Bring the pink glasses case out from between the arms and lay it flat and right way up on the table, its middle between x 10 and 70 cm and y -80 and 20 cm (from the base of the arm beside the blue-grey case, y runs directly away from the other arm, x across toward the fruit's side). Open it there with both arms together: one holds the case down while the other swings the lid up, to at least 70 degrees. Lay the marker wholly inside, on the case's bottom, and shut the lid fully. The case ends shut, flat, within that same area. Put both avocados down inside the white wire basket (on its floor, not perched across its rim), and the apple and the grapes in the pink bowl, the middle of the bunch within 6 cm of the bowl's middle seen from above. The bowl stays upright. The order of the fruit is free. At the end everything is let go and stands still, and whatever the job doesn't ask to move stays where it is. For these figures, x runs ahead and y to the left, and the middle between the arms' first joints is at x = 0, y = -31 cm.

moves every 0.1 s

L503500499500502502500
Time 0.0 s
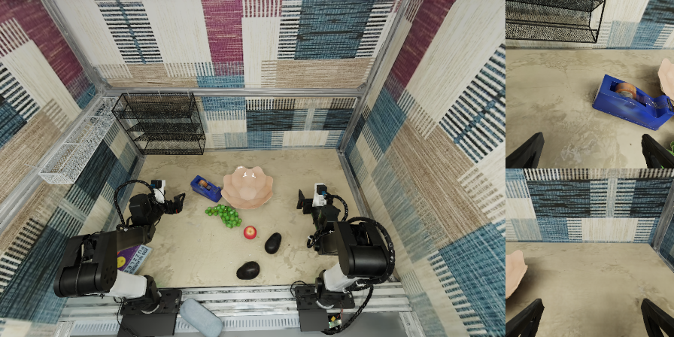C550 R558689377494513599600503505093 L412695379526537589596488477093

L506500498499505503500
L513500495498511507500
L520498493498517511500
L529493492499525514500
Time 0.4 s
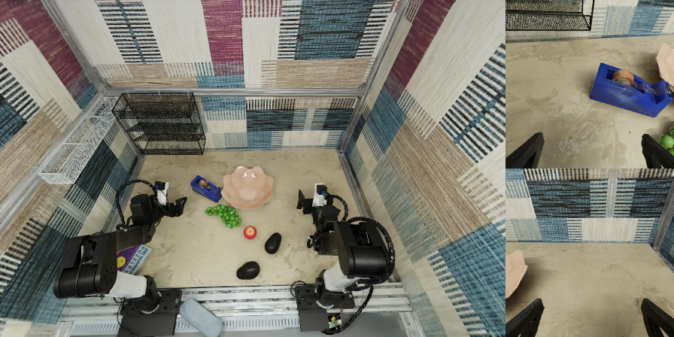C550 R558689377494513599600503505093 L414698377531544585595493469093

L536489491499530517500
L539491489499533518500
L540495485497534519500
L539498482496534519500
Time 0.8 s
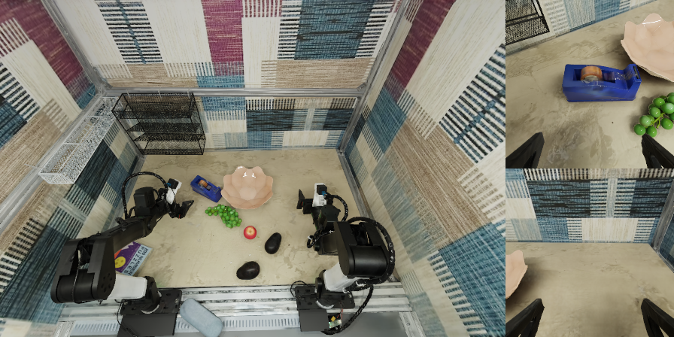C550 R558689377494513599600503505093 L424696375545552572582508443093

L539499481495534519500
L538498480495534519500
L537500479494534519500
L535504478493534519500
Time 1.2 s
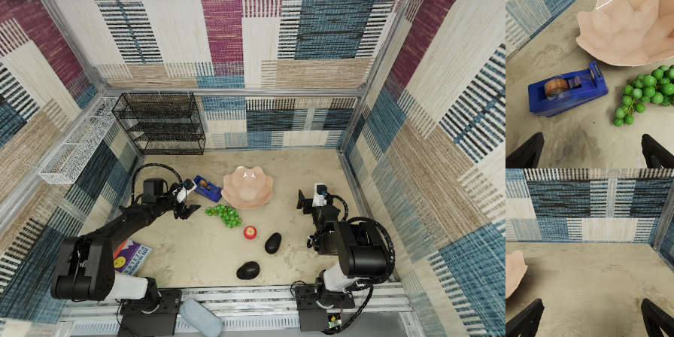C550 R558689377494513599600503505093 L435694372554564555557520420093

L534508476492533519500
L530508477492531518500
L526507478493528518500
L521505481493524516500
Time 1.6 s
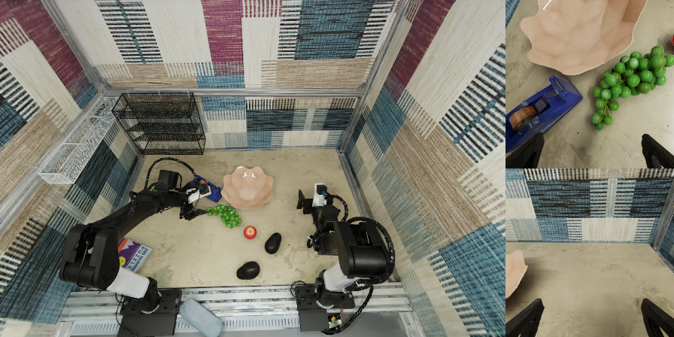C550 R558689377494513599600503505093 L446695367555576534526523406093

L517505482494522514500
L513504485494518512500
L510503486495515510500
L507502489496511507500
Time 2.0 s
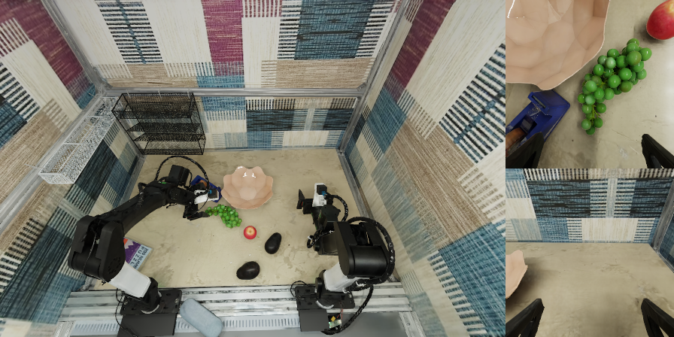C550 R558689377494513599600503505093 L450696364551583522506522403093

L505501491497508505500
L503500494497504503500
L502499496497503502500
L502498497
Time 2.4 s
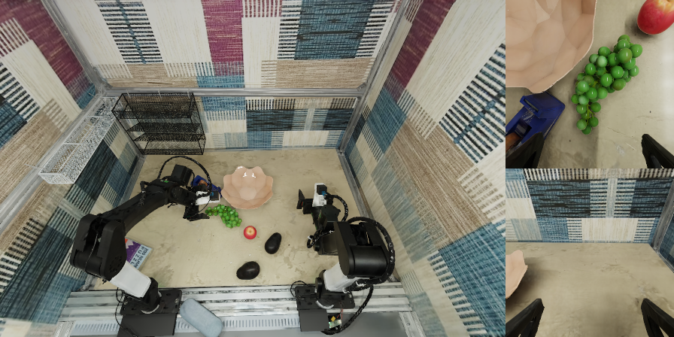C550 R558689377494513599600503505093 L451696362549585519502521402093

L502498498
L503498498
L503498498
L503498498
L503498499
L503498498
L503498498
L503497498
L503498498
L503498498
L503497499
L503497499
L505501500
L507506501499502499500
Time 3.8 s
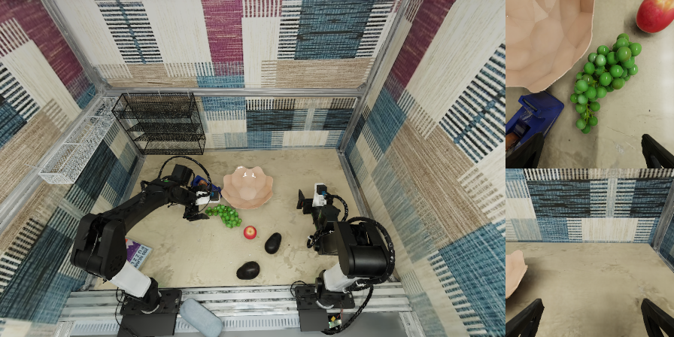C550 R558689377494513599600503505093 L451697362548586518501520402093

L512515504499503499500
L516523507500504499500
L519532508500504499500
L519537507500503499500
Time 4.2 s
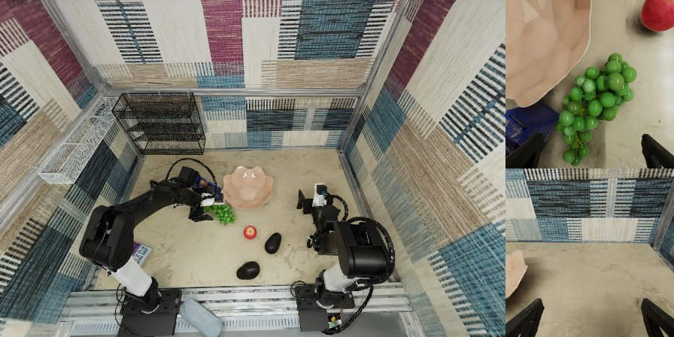C550 R558689377494513599600503505093 L455704364548586516498519402093

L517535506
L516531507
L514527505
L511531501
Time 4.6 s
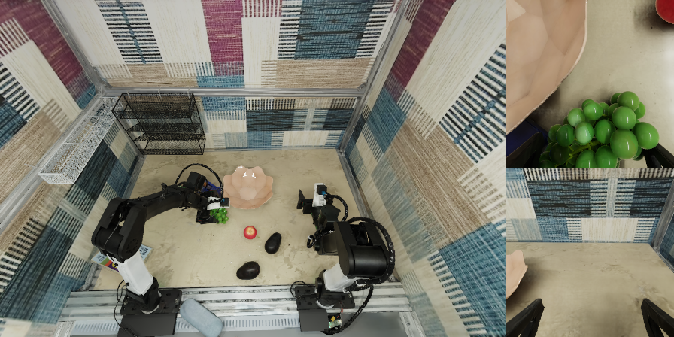C550 R558689377494513599600503505093 L459712366549585516496521402093

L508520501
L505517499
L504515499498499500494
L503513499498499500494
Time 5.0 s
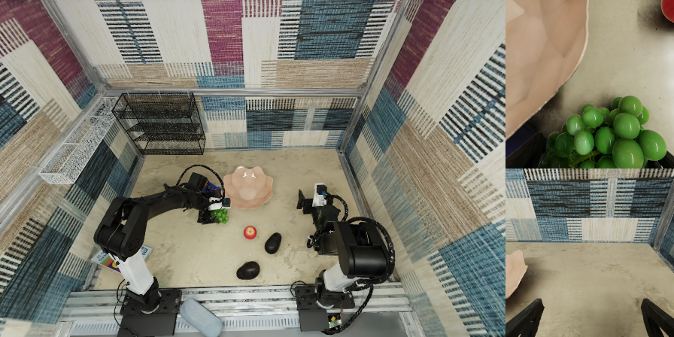C550 R558689377494513599600503505093 L460714366550585517496521402092

L503513499498499500489
L503513499498499500489
L503513499498500500489
L501514499498499501489
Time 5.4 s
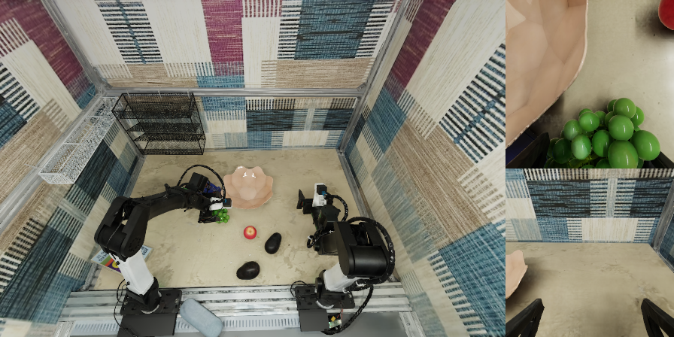C550 R558689377494513599600503505093 L461714366552584516495522402080

L498514499497498502489
L497514500498498502489
L497513501498498502489
L497513501499498503489
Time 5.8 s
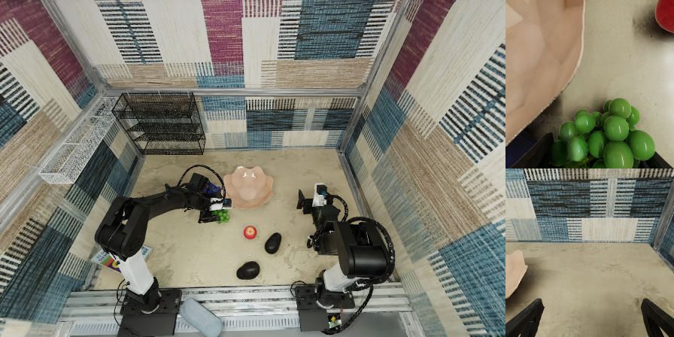C550 R558689377494513599600503505093 L462714365552584515495521402074

L497513501499498503489
L497513502499498502494
L497513502499498502494
L497513502499498502494
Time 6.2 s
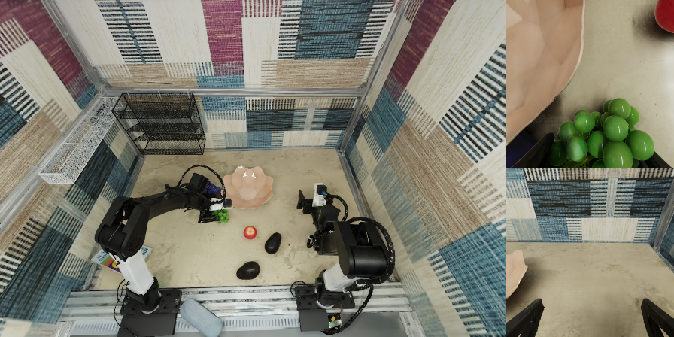C550 R558689377494513599600503505093 L462714365552584515496521402073

L497513502499498503504
L497513502499498503500
L497513502499498502500
L495510500499498502500
L494506499499498502500
L491499495499498503500
L488492491499499503500
L487489490499499503500
L487487489
L491487493
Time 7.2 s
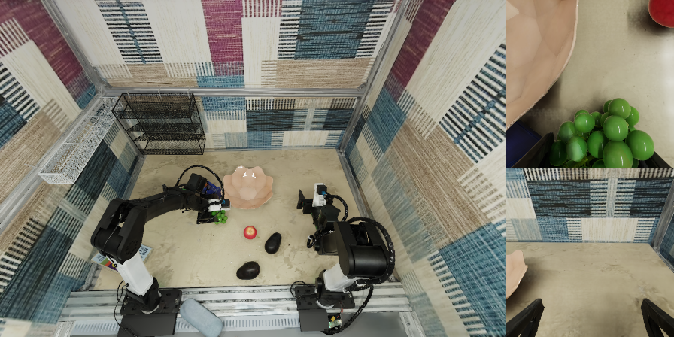C550 R558689377494513599600503505093 L459712364549586515496520402073

L495490495
L496493496
L497494496
L497493497
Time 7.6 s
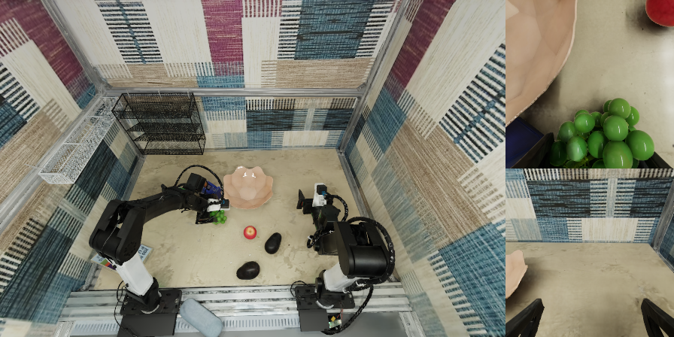C550 R558689377494513599600503505093 L458712363548586515496520402073

L498493497
L498493498
L498493498
L498493498
L498493498
L498493498
L498493498
L499494498
L500497498
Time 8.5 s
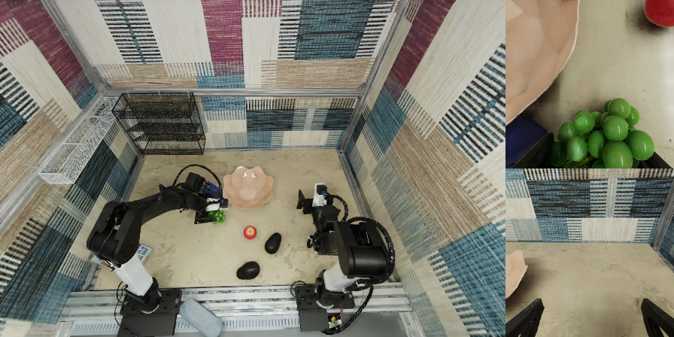C550 R558690377494513599600503505093 L458710363548586516496520402073

L501499498
L501499498
L501499498
L501499499
L502499499
L502499499
L501499499
L501499499
L502499499
L502499499
L499494497
L497490494
L495475489499499498500
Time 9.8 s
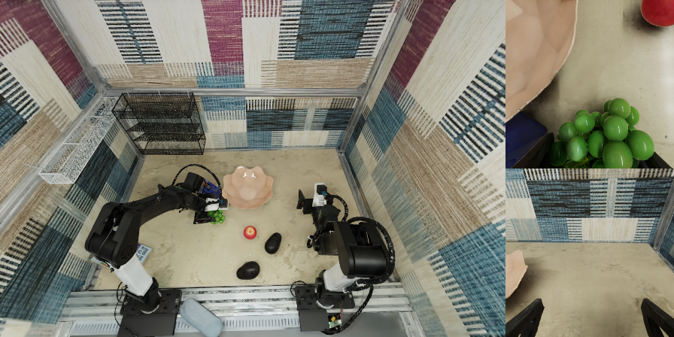C550 R558690377494513599600503505093 L457709362548586516496520402073

L493464485
L501452486499497499500
L509445491499495499500
L527446507498492499500
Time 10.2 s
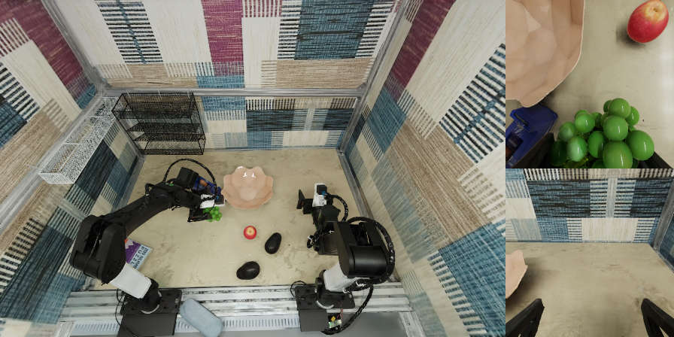C550 R558690377494513599600503505093 L456694360549585519499522402073

L540451519498489500500
L550467530497488501500
L553486538495486502500
L553505542494486503500
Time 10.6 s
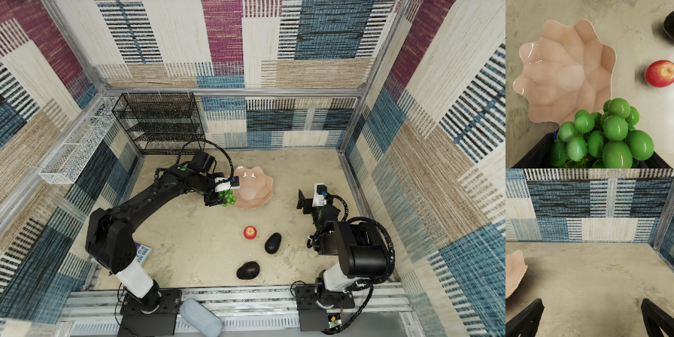C550 R558690377494513599600503505093 L473681369548584524507524403073

L554511544494486503500
L553514544496488502500
L552514543498489501500
L544517537498491501500
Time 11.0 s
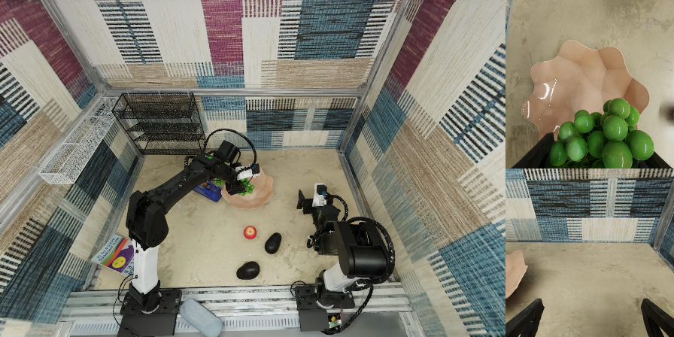C550 R558690377494513599600503505093 L490684383545585526515522404073

L539519532498492501500
L531519524498494501500
L526519519498495501500
L520516512498496502500
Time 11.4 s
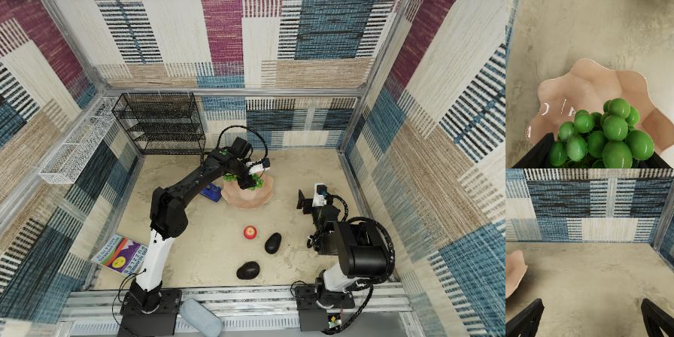C550 R558690377494513599600503505093 L499687392543586528520521404073

L516513509499497501500
L511512504
L508511501
L508506501
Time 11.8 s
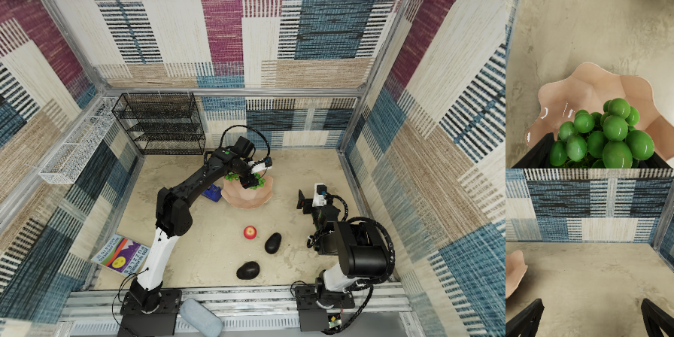C550 R558690377494513599600503505093 L500688393542586528521521405073

L508503502
L508503502
L509505502
L508510501
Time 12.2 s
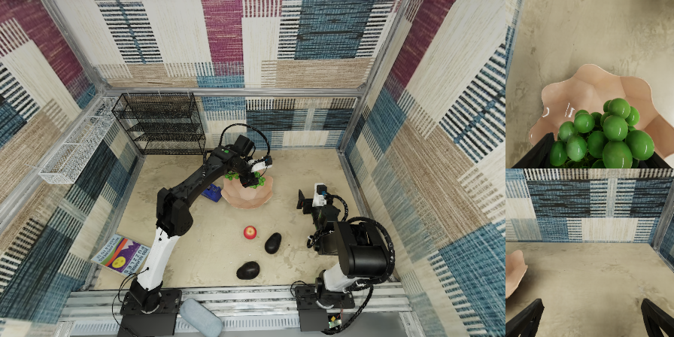C550 R558690377494513599600503505093 L500686393543586529521521405073

L508511501
L509510502
L509510502
L509510502
L509510502
L509510502
L509510502
L509510502
L509510502
L509510502
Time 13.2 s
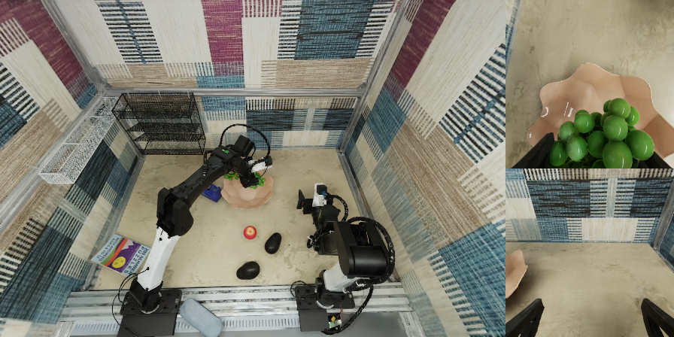C550 R558690377494513599600503505093 L500687393542586528521521405072

L508509502
L506504502
L503498503
L502495504
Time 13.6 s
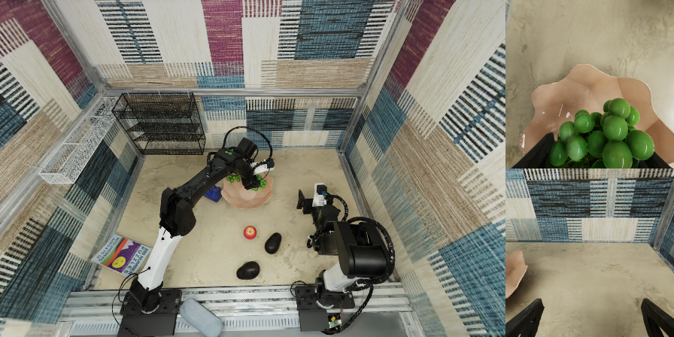C550 R558690377494513599600503505093 L502690392541587527521519404072

L501495503
L501495503
L501496503
L501496503
L501496503
L501496503
L501496503
L501496503
L501500503
L501504503
L500514502
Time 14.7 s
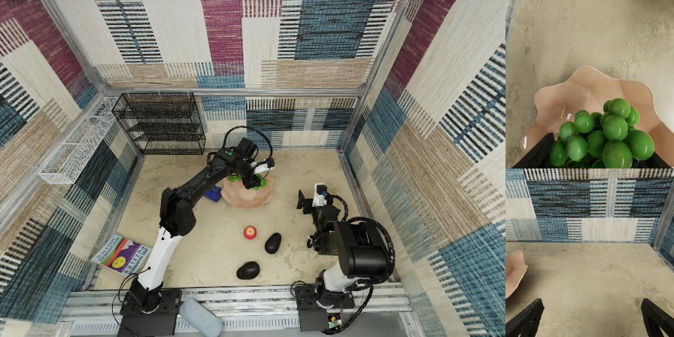C550 R558690377494513599600503505093 L502691393542587528522520405072

L498524500
L498529500
L499523503503500498500
L502514507505500496500
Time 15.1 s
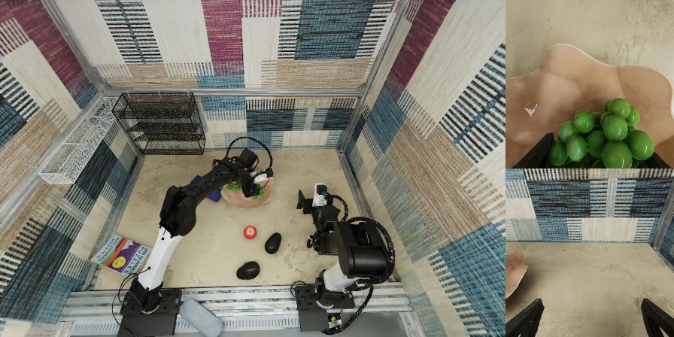C550 R558690377494513599600503505093 L501706391538589523521516404072

L503511508506500496500
L503501508506500496500
L502498506505500496500
L500498504503500497520
